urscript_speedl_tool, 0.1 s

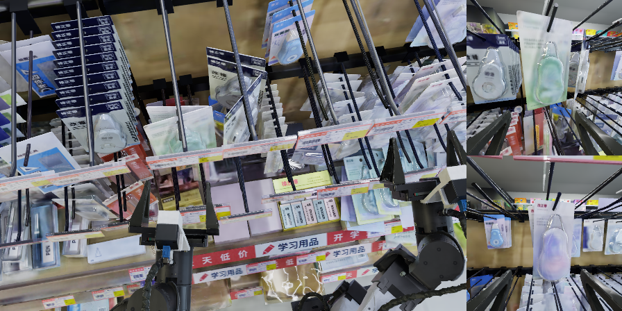R 302 690 287, -12 -34 93, 99 -1 13, 92. L -87 708 214, 3 -19 98, 100 2 -3, 92. Camera 1140, 0 93 36, 100 0 0

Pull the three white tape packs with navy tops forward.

speedl(in_tool([-0.003, -0.094, -0.002, 0.09, -0.01, 0.01]), a=5) # right
rq_move(0) # right
speedl(in_tool([0.037, -0.098, -0.044, 0.09, 0.14, -0.07]), a=5) # left
rq_move(0) # left
